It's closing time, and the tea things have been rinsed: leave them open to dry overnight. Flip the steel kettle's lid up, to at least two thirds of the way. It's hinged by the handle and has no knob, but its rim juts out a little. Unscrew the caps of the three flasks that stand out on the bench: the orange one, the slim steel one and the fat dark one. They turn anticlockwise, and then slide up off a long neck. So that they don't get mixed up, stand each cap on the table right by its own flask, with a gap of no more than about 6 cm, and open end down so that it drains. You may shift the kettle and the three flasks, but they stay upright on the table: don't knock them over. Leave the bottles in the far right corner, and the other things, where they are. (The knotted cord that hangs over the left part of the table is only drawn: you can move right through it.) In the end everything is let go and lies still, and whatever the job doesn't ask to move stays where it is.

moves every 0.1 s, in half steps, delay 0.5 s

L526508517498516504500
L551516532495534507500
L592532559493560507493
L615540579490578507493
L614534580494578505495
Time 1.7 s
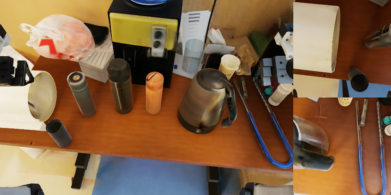C553 R589604347500588548600498503093 L414605345502588547600498500093

L603520571499572501500
L576506547503556500500
L557498532504544499500
L535494514503528497500
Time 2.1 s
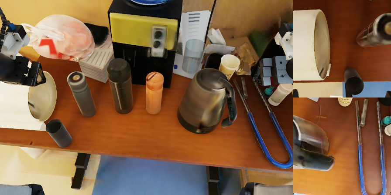C553 R589604347500588548600498503093 L425611352510591540597500476087

L521494505503516497500
L514492501500510497500
L513492499500508497500
L513492499500506497500
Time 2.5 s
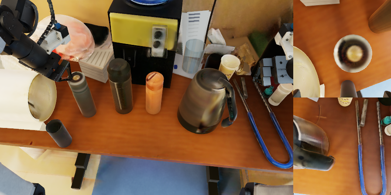C553 R589604347500588548600498503093 L438615362520592533585501448086

L511496498499506496500
L510498496
L504500496
L502500496
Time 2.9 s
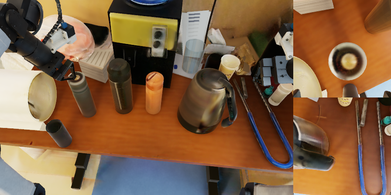C553 R589604347500588548600498503093 L440615363521592533582502443086

hold
hold
hold
hold
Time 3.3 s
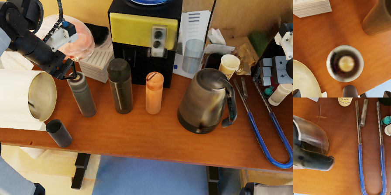C553 R589604347500588548600498503093 L441614363523592533581501441086

L504512507494506505500
R500500500500500503500 L509522513488516511500
L515544522481524518500
L516562521475530523500
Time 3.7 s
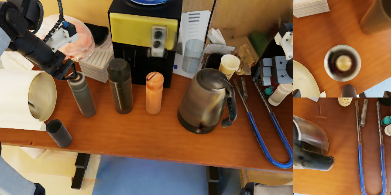C553 R589604347500588548600498503093 L441614363524592532581500441086

L512574513478526523500
L507576507484522521500
R473512492506492503500 L500568500492514515500
R450522486513486502500 L497566503497508511500
R409540472525476504500 L497556506500502508487
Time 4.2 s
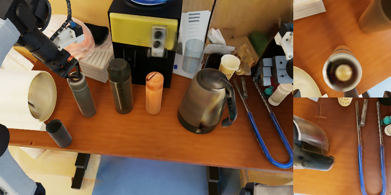C553 R589604347500588548600498503093 L445619367522595523574499433086

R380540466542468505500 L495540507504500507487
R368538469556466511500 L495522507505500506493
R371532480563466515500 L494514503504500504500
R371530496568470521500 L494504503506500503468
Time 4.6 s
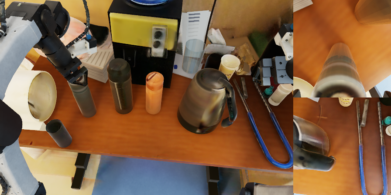C553 R587607346498588548600499505093 L447631367518598512568497427086

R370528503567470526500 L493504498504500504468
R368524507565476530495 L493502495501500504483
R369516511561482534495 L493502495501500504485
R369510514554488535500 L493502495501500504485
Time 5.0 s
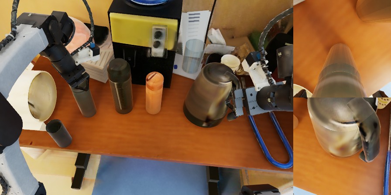C553 R565619336481577561595500530093 L447636369517598512568497426074

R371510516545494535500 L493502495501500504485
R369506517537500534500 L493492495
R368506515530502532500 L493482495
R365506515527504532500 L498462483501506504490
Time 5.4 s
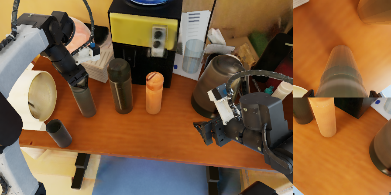C553 R542631330457557569584498554089 L447636369517598513567498426058

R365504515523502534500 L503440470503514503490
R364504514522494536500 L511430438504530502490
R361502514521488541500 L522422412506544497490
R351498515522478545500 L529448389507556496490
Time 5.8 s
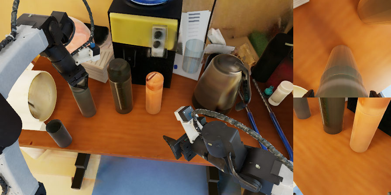C553 R520644328445548569576495564089 L447636369517598513567498426058

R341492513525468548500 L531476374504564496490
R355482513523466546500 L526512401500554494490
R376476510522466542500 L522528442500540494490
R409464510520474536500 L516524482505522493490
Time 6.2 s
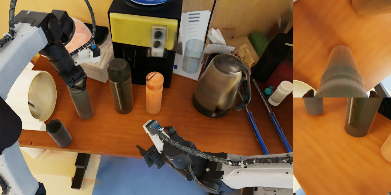C553 R501659328441545567573493568089 L447632363515598510559499419058

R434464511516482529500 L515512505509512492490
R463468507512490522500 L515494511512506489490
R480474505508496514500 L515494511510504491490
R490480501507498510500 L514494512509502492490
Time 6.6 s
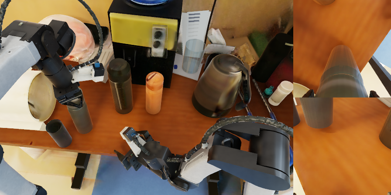C553 R480668329427535559562497579089 L450633345516599503534497406058

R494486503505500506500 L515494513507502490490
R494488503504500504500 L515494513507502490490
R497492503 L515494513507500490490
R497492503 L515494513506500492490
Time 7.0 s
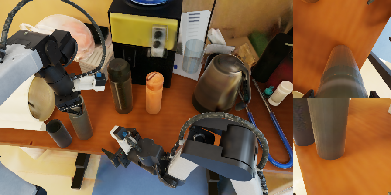C553 R472666331420524555556499583089 L450636344516599503530497405058

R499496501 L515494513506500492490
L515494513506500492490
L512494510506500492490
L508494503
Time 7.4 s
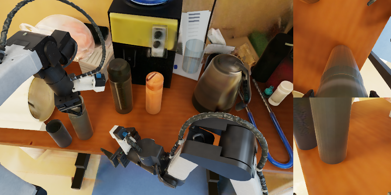C553 R472665331419522555556499583089 L450636344516599503530498405058

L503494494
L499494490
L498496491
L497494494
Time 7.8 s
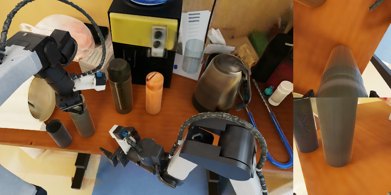C553 R471664331419521555556499583089 L451636346519598507530501405058

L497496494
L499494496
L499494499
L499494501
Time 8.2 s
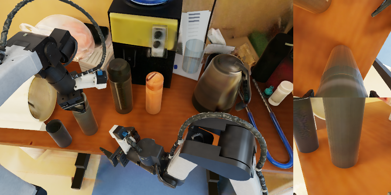C553 R471664331419521555556499583089 L452636346521598507530501405058

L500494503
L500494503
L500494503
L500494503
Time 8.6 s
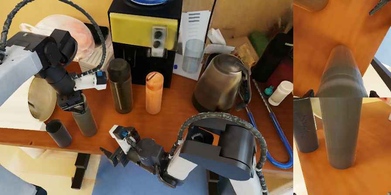C553 R471664331419521555556499583089 L452636346520598506530499405058

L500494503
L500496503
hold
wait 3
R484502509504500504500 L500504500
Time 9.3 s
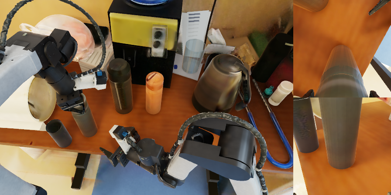C553 R471664331419521555556499583089 L452635346520598506530500405058

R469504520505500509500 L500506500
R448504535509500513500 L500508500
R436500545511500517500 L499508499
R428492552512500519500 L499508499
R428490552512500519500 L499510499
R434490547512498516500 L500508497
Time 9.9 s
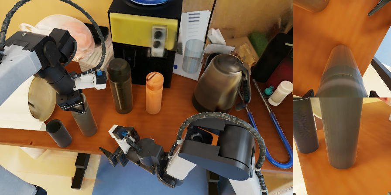C553 R469665332419520555556499583089 L452635346521598506530500404058

R442494540511498515500 L500508497
R459498529508498509500 L499508499
R471502521504500504500 L499510499
R487500512 L500508497
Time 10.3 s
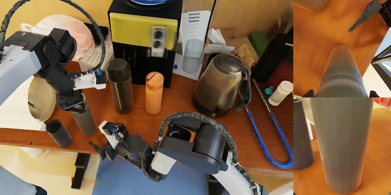C553 R457666340418511556557500582089 L452635346521598507530500405058

R495502507 L500506497
R501508504500500497460
R503512503500500497460
R503512503500500497472
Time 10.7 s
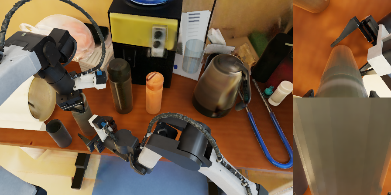C553 R449666345417503556556500583089 L452635346521598507530500405058

R501512501500498497482
R501510501500498497482
R501510501500498497482
R501512499 L499500501499486501490
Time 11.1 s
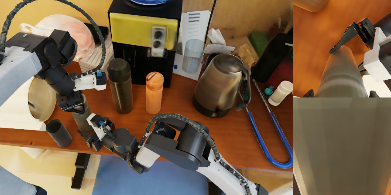C553 R448665346418502557557500582061 L452636345520598506530500405058

R501512499 L500500503499474501490
R501512499 L498500504499450501490
R501512499 L498500504500430500490
R501512499 L497500506500410500490
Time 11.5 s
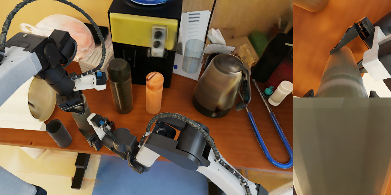C553 R448665346417502556556500583061 L452636345521598506530500405058

R503512500 L495500507497396500490
R503512500 L495500507497388500490
R501512501499504496490 L495500507497384500490
R501512501 L494498505499382499490
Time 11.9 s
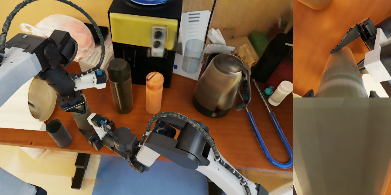C553 R448665346416501555555500584061 L452636346519598510543500410058

R503512503 L494498503499382499490
R501512501 L493498498499384499490
R500512500 L492496497497386500490
R500512500 L493496495497398500490
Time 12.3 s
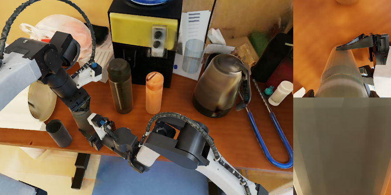C553 R448665347417500555555500583061 L451636347512598518580501441058

R500512500 L496496496497410500490
R500510500 L497494494494438503490
R500510500 L500490494491462502490
R500510500 L503470494491482502490
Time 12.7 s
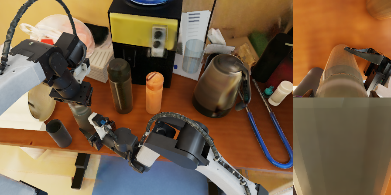C553 R448665347417500556556500583061 L450635348501597523600501491058

R500508500 L504454496493490504490
R500508500 L504444496493496504490
R500508500 L504442496491498505490
R500508497 L504458496491498505490
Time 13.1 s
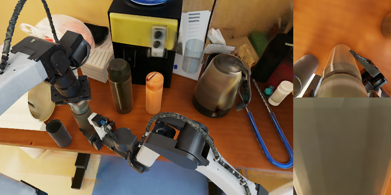C553 R448665347417500556556500583061 L449632347495597523597499526058

R500508497 L497474494488498508490
R503508497 L491498490487498512490
R503508497 L489510491487498512490
R503508497 L490516495488498511490
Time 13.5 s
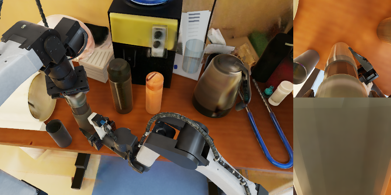C553 R448665347418500557557499582061 L450621348497597525596496529058

R503508497 L492514500491498511490
R502508496 L493514501493498510490
R503508497 L493512504493498510490
R503508497 L493510504494498508490
